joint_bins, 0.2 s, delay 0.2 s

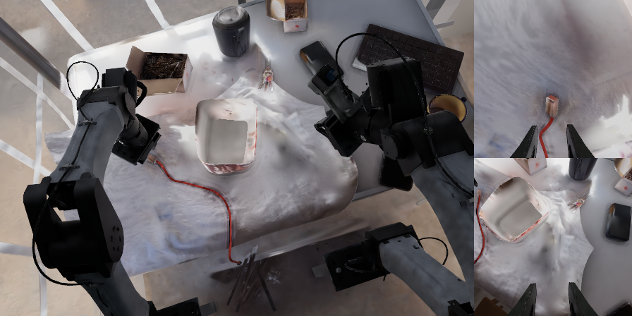R joints -3 58 56 -53 -19 -23, 262 -208 211, 55 30 -78, 45 -89 -2, 34. L joints -13 120 92 -63 0 -56, 384 165 53, -1 1 -100, 69 -72 -1, 31. Camera 22 0 859, 33 -4 -94, -30 -95 -7

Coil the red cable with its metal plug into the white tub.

128 128 128 128 128 128 93 137 110 96 162 145 137 68
